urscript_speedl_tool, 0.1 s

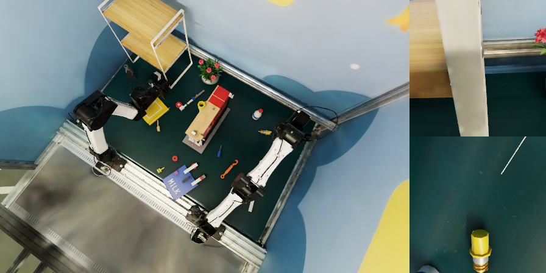R 365 877 203, 25 94 23, -17 27 -95, 43. L -195 903 502, 59 7 80, 81 0 -59, 37. Camera 1007, 1 98 21, 100 -1 0

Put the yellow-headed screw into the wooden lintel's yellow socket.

speedl(in_tool([0.000, 0.000, 0.000, 0.00, 0.00, 0.00]), a=5) # right
rq_move(138) # right
speedl(in_tool([0.000, 0.000, 0.000, 0.00, 0.00, 0.00]), a=5) # left
rq_move(153) # left
